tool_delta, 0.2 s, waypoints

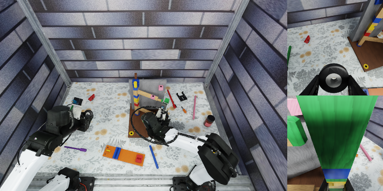R 123 706 466, 41 27 87, 91 -1 -42, 22. L -281 614 382, 23 57 79, 96 1 -28, 47. Camera 875, 0 77 64, 100 0 0

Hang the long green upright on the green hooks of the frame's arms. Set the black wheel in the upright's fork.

R502495501499501502478 L500499500501499499457
